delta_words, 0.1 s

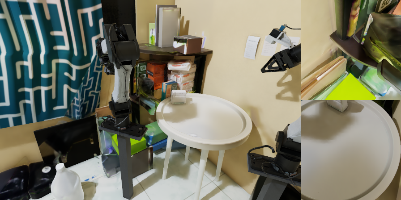R 450 204 652, -47 68 57, 78 2 62, 61. L -172 342 972, 22 67 71, 97 -6 -24, 45. Camera 987, 0 47 88, 100 -1 0

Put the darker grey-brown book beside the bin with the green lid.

R right 0 open 1 L left 23 down 79 near 32 tipnear 13 ccw 6 tipleft 4 open 1
